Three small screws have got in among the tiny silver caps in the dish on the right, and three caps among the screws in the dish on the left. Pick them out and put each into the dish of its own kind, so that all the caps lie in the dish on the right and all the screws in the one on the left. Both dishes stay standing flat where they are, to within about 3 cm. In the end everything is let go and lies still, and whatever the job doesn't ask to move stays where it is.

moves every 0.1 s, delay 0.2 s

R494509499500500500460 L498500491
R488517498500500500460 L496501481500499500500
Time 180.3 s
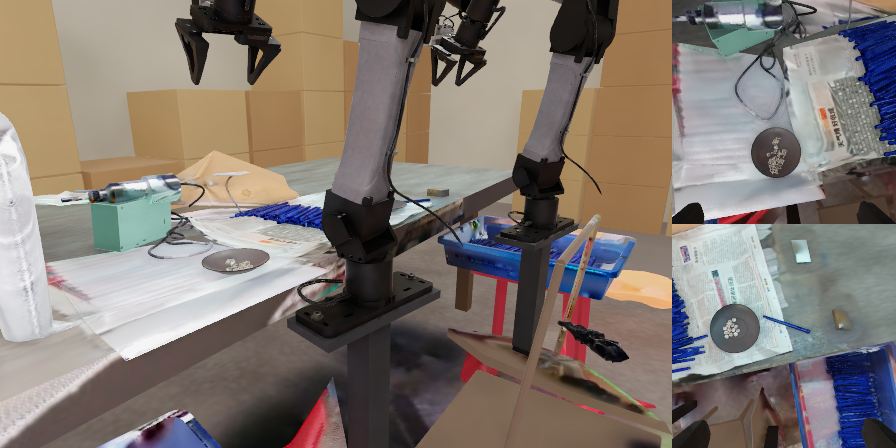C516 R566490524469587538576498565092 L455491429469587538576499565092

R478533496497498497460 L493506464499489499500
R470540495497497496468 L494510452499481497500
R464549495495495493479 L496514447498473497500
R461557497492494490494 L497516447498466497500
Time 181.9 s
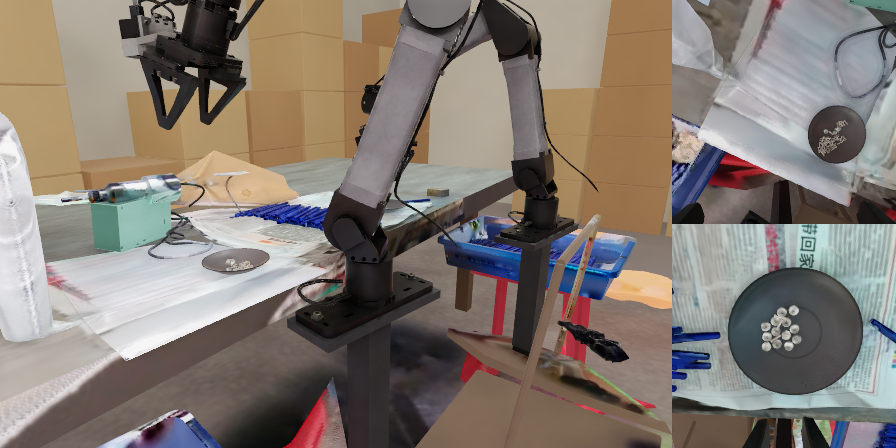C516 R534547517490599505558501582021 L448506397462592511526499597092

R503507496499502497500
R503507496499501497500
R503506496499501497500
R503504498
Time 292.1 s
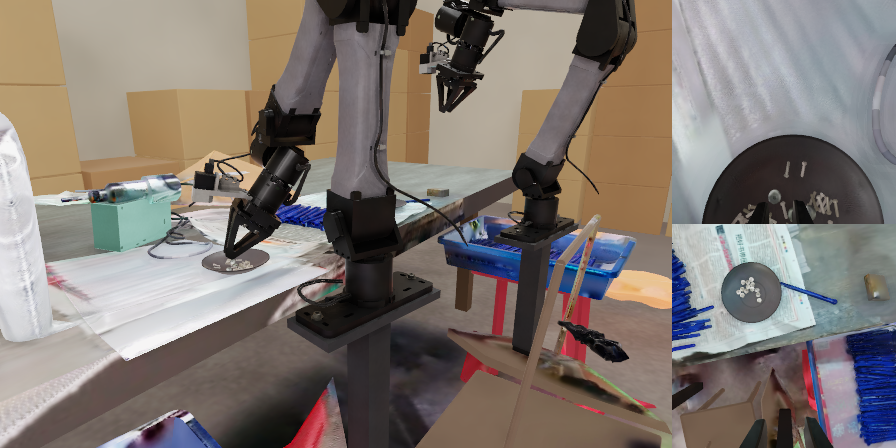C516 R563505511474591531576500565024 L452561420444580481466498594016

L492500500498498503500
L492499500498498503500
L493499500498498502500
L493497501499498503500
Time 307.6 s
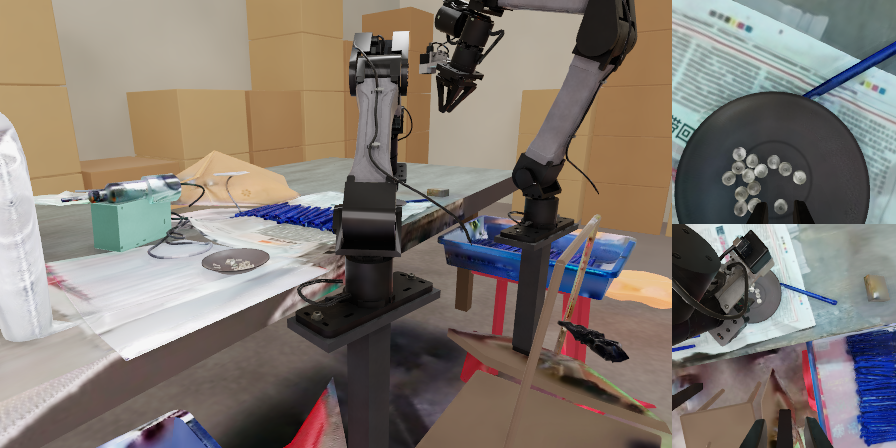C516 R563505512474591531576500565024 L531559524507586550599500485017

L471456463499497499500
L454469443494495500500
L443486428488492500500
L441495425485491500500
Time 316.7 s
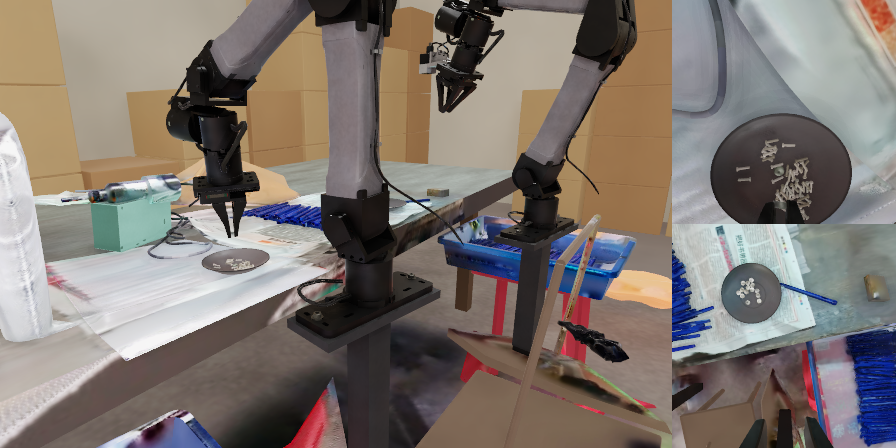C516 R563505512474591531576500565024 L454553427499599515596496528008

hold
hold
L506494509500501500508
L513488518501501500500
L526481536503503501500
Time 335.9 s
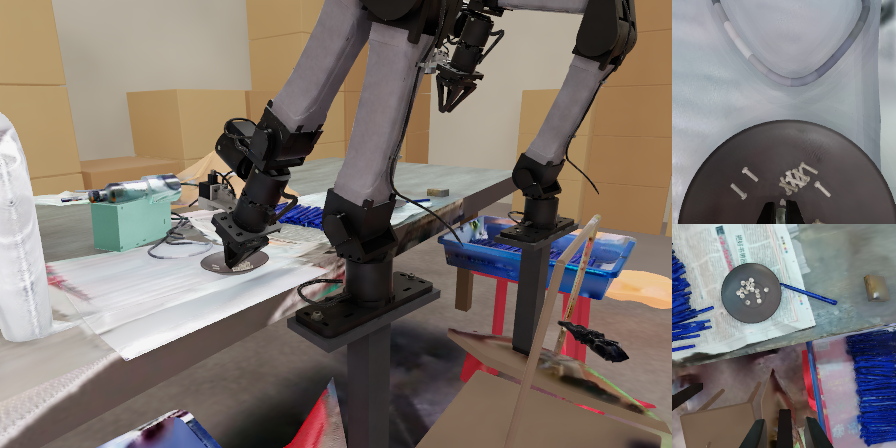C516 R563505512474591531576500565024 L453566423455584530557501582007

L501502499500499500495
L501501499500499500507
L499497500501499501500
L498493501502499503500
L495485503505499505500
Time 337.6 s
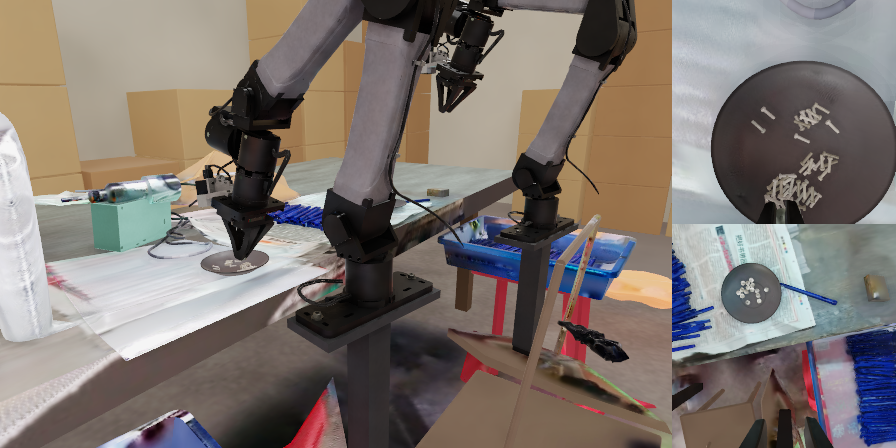C516 R563505512474591531576500565024 L458560416474596510555506583007

L486483522511502506500
L490488517509502505500
L491490513507501505500
L493492509505501504500
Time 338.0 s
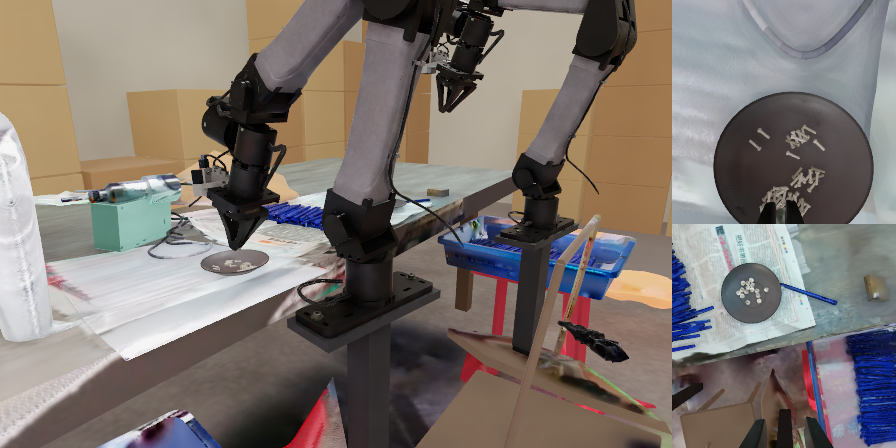C516 R563505512474591531576500565024 L455556420472595516555503583007

L495495505503500503500
L498498502
hold
hold
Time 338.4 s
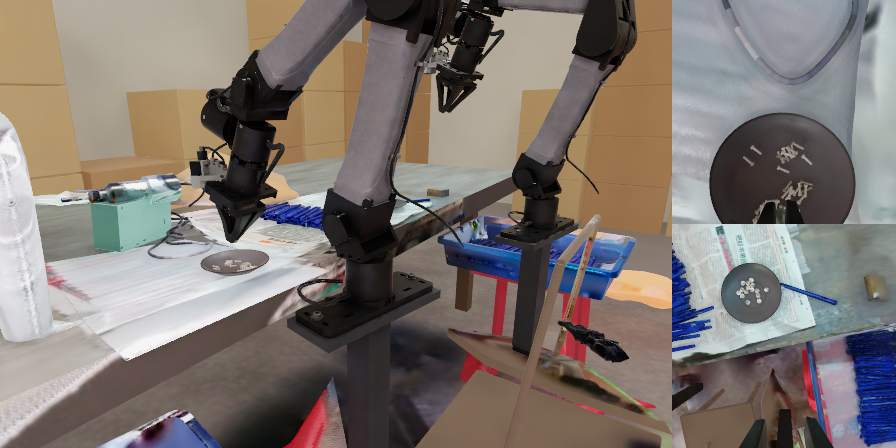C516 R563505512474591531576500565024 L454554423468593520556501583007

hold
hold
hold
L501501499499500500507
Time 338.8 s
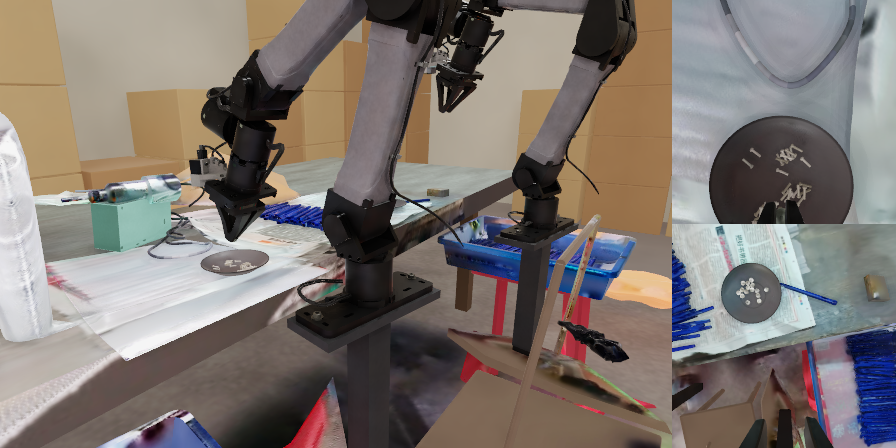C516 R563505512474591531576500565024 L454554423468592521556501583005

hold
L501501499499500499507
L500500500500500500500
L500500500500500500507
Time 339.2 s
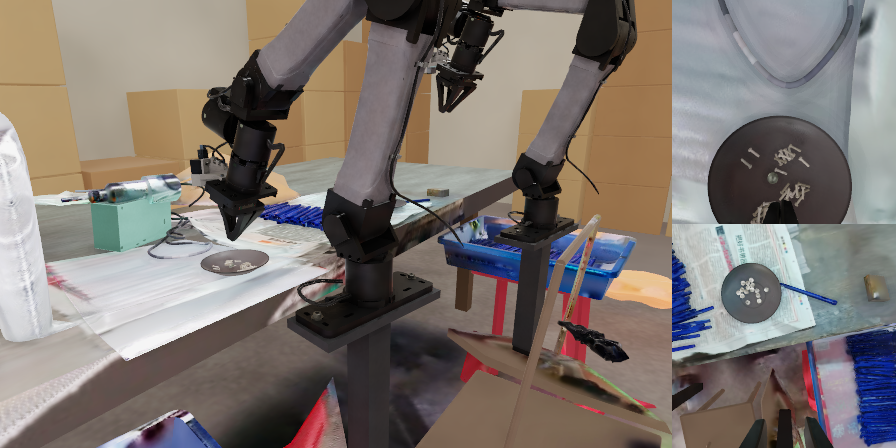C516 R563505512474591531576500565024 L454554423468592521556501583001

hold
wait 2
L497500501504504506515
L494500501508508511515
L493502501511512516509
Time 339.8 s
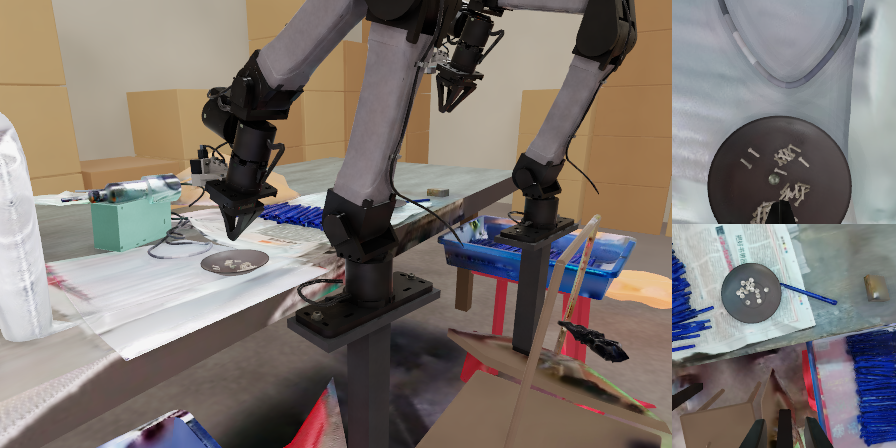C516 R563505512474591531576500565024 L453554424467592522556501583006

L492504501511515517500
L489502504512516519500
L487499508513517520500
L489499508509514515500
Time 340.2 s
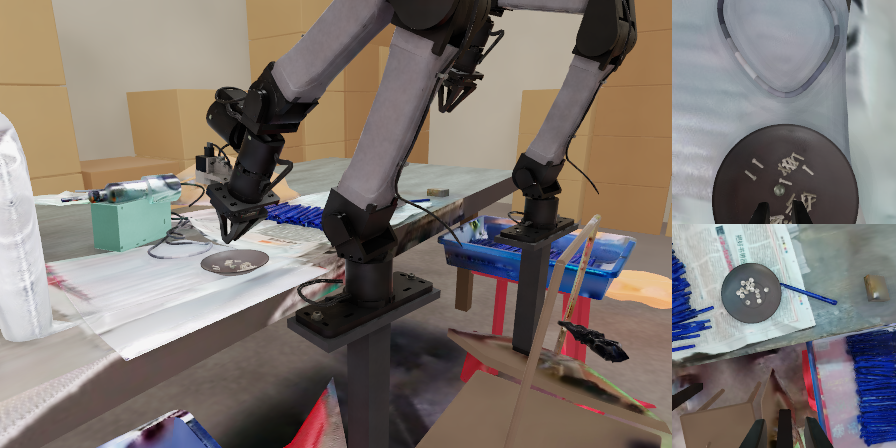C516 R563505512474591531576500565024 L452555422457583535563500577015

L493500508505511509500
L496503507502508504500
L500511503499505500500
L503518499497503497500
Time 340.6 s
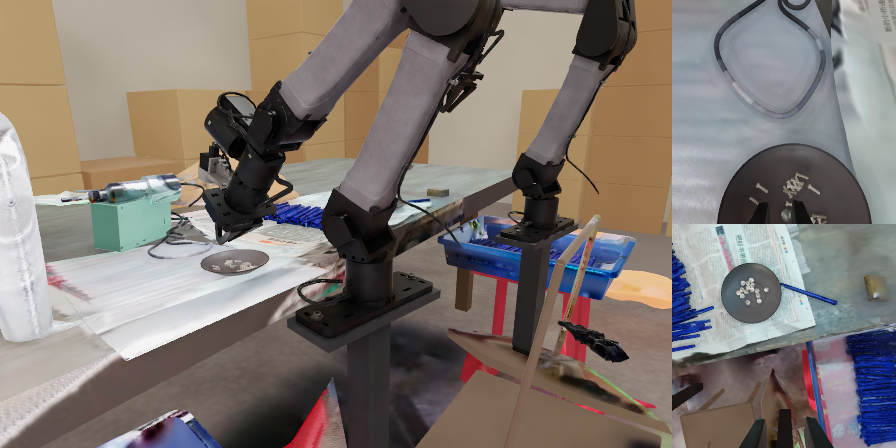C516 R563505512474591531576500565024 L450554424452575545570502571015

L504521497496502496500
L505520496496502496500
L506520495496502495500
L506519495496502496500
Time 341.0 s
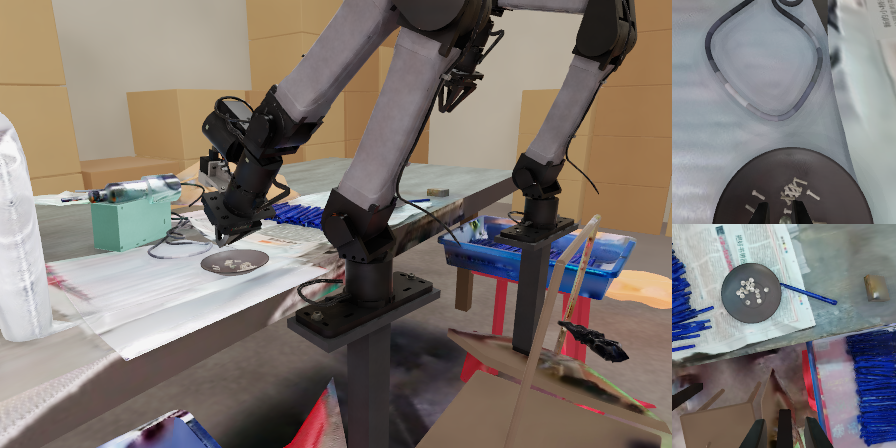C516 R563505512474591531576500565024 L450557424455577544571501570015

L506518495496502496500
L505515496497502497500
L505513496498502498500
L504511496498502498500
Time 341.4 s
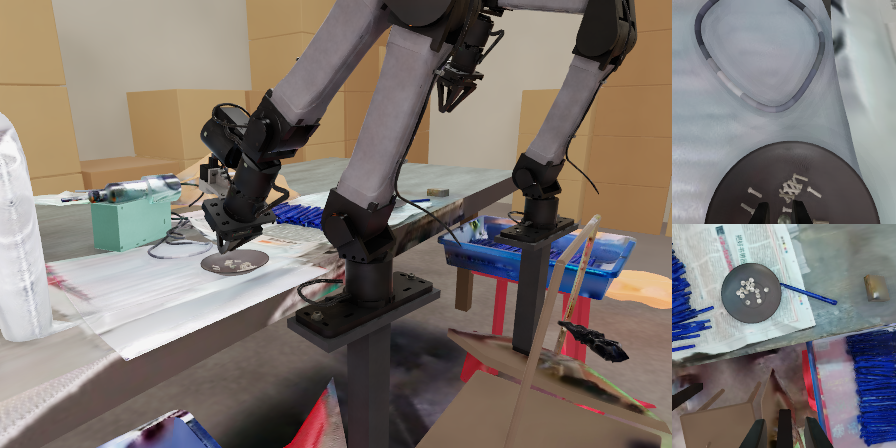C516 R563505512474591531576500565024 L451559424457579543571501570015

L504511497498502498500
L504511497498502498500
L504511496
L504509497
L503505498
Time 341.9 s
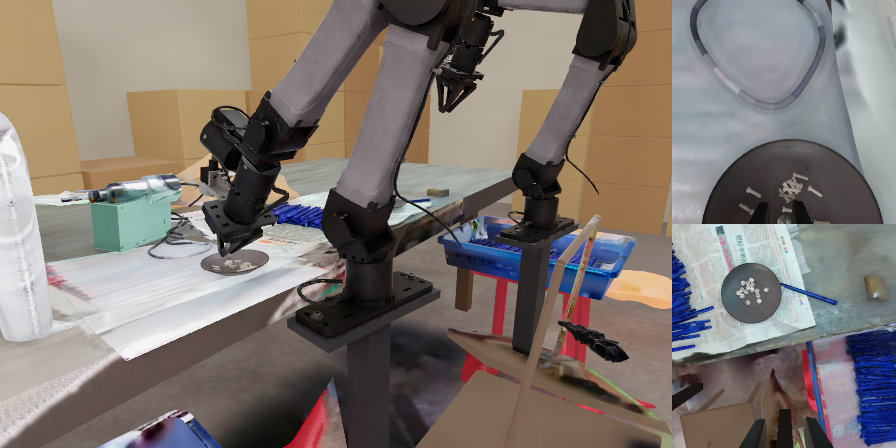C516 R563505512474591531576500565024 L451561424458580542572501569015

hold
hold
hold
hold
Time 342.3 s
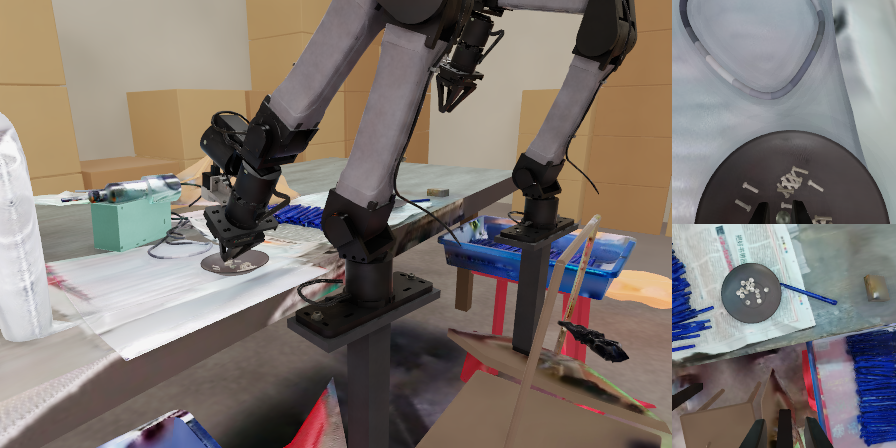C516 R563505512474591531576500565024 L452562423459581542573501569015

L501503498499499499500
L503504497499499498500
L503506496498499497500
L503506496498499497500
L503507497498499497500
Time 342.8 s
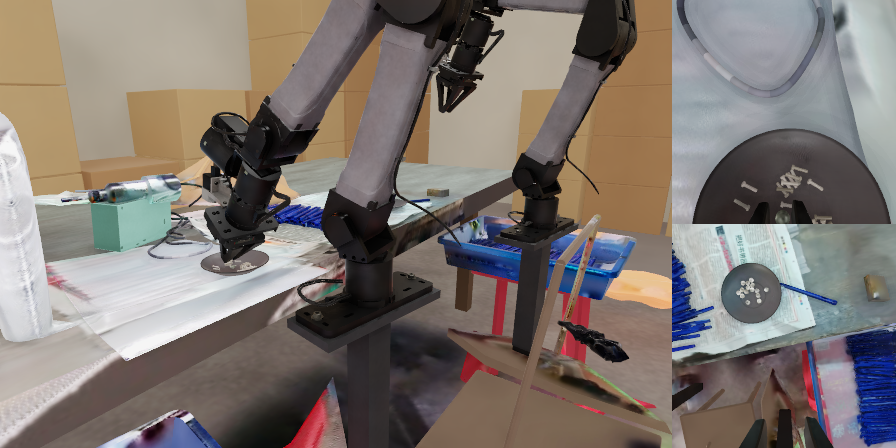C516 R563505512474591531576500565024 L452563423459581542573501569015

L503506497498499497500
L503506498498499497500
L503505498498499497500
L503504498
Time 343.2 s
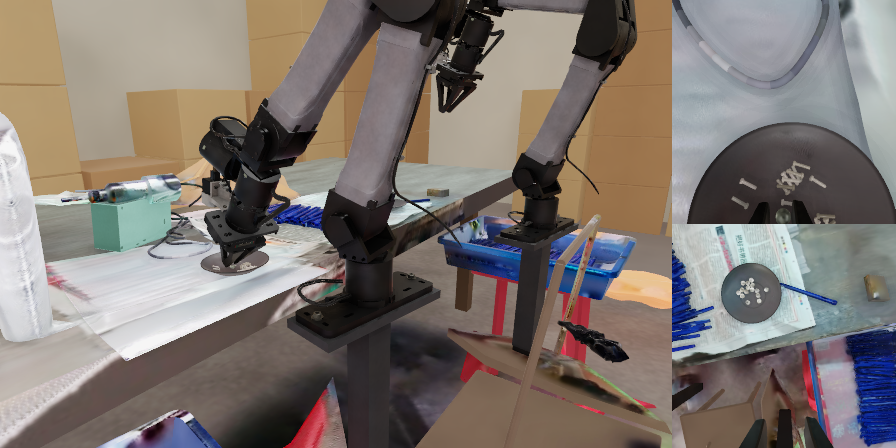C516 R563505512474591531576500565024 L452565422461583541573500569015

L502503498
L502503498
L502503498
L502503498
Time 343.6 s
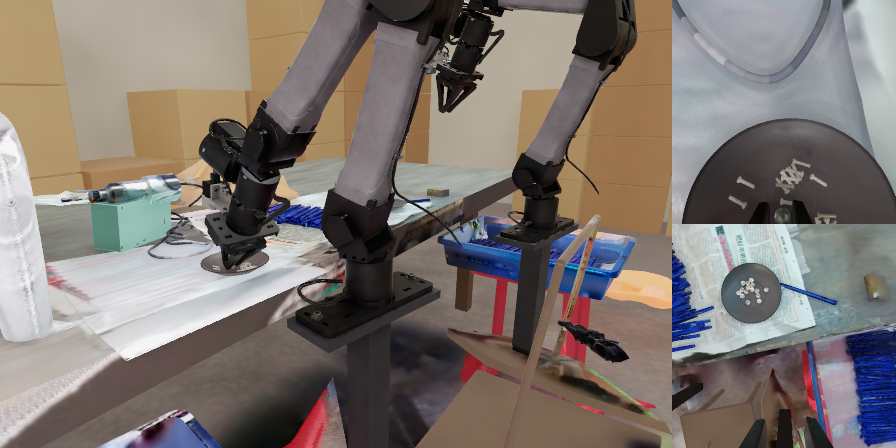C516 R563505512474591531576500565024 L453566422462584540572500569015

L502502498
L502502498
L502502498
L502502498
L502502498
L502502499
L501502499
L501502499
L501502498
L501501499
L501501499
L501501499
L501501499
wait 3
L501501499499500499495
L501501499499500499495
L501501499499501499495
L502501500500501499495
L502501500500501499495
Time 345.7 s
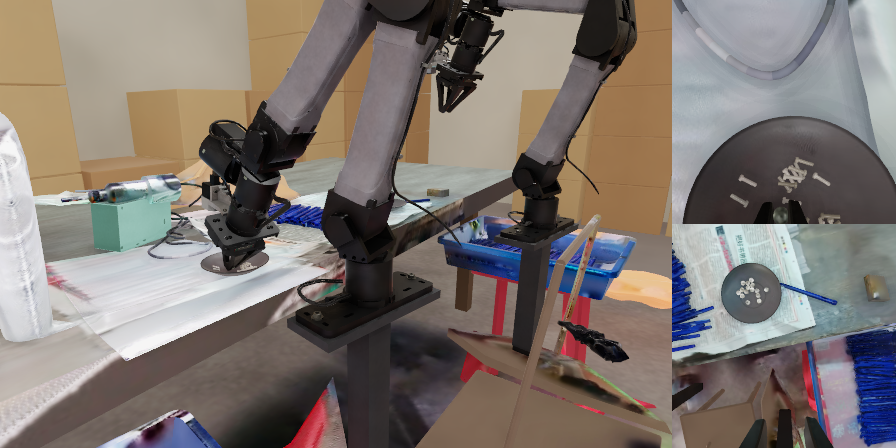C516 R563505512474591531576500565024 L453566422462584539572500570008

L502501500500501499495
L500497501501501500495
L499492502502501502495
L496484504504501505507
L493475507506501508500
L495470507500501502500
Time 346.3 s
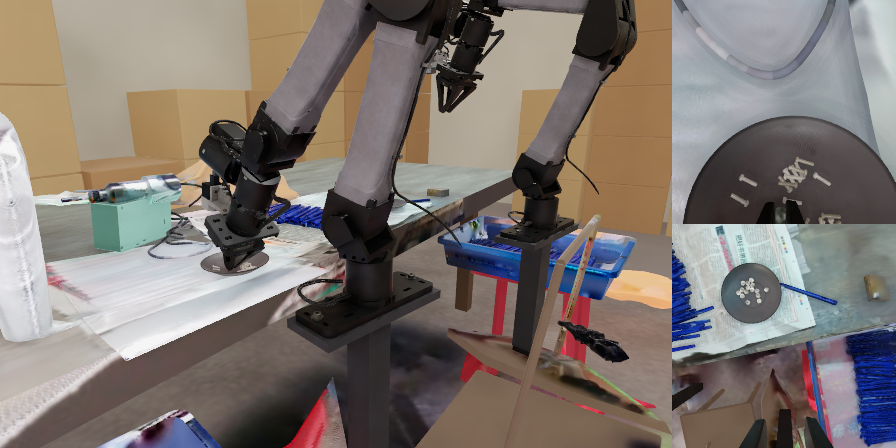C516 R563505512474591531576500565024 L453566421462584539572500570008

L497466507494501495500
L498465507490500490500
L501470504488500488500
L506486496490498490500
